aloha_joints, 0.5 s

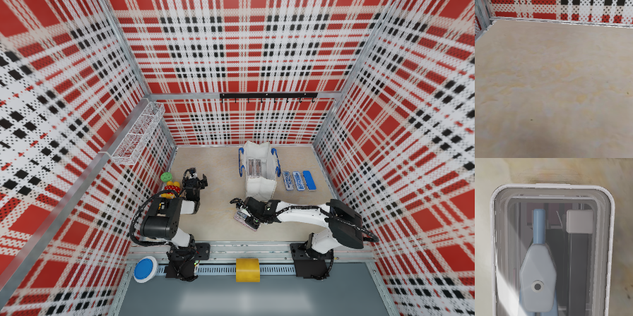R joints 65 89 51 -30 1 5, 146 -2 62, 17 32 -93, 86 -50 -2, 49. L joints -4 90 21 49 -15 -2, 388 321 108, 93 19 -32, 19 -98 -3, 91. Camera -122 58 895, 64 0 -77, 0 -100 -1
[-0.068, 1.562, 0.363, 0.863, -0.264, -0.043, 1.00, 1.128, 1.560, 0.886, -0.522, 0.013, 0.085, 0.53]

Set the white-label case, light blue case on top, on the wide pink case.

[-0.068, 1.562, 0.363, 0.863, -0.264, -0.043, 1.00, 1.143, 1.621, 0.867, -0.435, 0.030, 0.117, 0.42]
